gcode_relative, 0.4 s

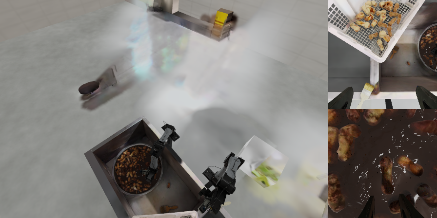R 410 -154 -234, 26 -25 -93, -67 -74 1, 37. L 275 345 312, 49 -1 -87, 1 -100 2, 92. Camera 532 257 1447, -37 -47 -80, -78 62 0

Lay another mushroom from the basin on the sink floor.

T1 G91 G1 X3.5 Y-8.4 Z-23.8 A0.0 B0.0 C0.0 S37.6
